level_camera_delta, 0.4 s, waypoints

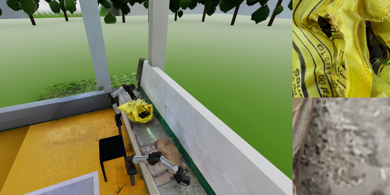R 310 1426 714, 15 87 48, 48 36 -80, 0. L -157 1108 1627, 47 87 16, 31 1 -95, 95. Camera 1433, 0 56 83, 100 0 0

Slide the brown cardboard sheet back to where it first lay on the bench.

R459493528500492515500 L500500500500500500501
